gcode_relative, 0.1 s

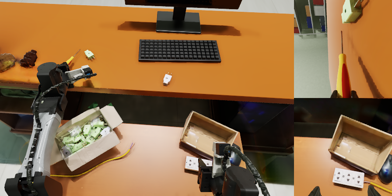R 357 -215 230, 73 3 -68, 4 -100 0, 57. L 708 327 210, 90 19 -38, -37 -9 -92, 17. Camera 250 -20 850, 46 1 -89, 4 -100 1

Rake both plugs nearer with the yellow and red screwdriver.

T1 G91 G1 X0.0 Y0.0 Z0.0 A0.0 B0.0 C0.0 S58.3
T2 G91 G1 X0.4 Y0.1 Z-3.8 A-0.1 B0.2 C0.0 S0.0
